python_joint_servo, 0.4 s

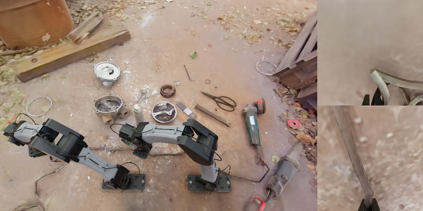R joints 67 110 71 -51 1 -1, 141 113 34, 3 1 -100, 92 -38 3, 7. L joints 71 118 87 -55 -2 46, 126 582 50, 0 8 -100, 42 -90 -7, 7. Camera -149 48 908, 55 0 -84, 1 -100 1
right.servo_j([1.165, 1.912, 1.248, -0.888, 0.025, -0.021])
right.gripper.move(0.007)
left.servo_j([1.241, 2.058, 1.526, -0.967, -0.033, 0.805])
left.gripper.move(0.007)

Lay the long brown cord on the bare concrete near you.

right.servo_j([1.166, 1.941, 1.230, -0.877, 0.007, -0.020])
right.gripper.move(0.030)
left.servo_j([1.233, 2.099, 1.489, -0.973, -0.009, 0.794])
left.gripper.move(0.030)
